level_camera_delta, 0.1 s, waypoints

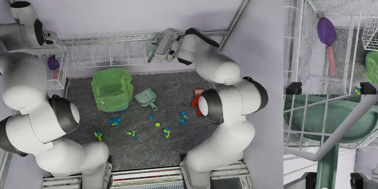R 78 733 760, -90 0 44, -44 10 -89, 44. L -499 684 593, -13 99 -7, 97 14 18, 75. Camera 1146, 0 88 48, 100 0 0

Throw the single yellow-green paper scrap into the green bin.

R577485442510486488501 L500500500499500501503
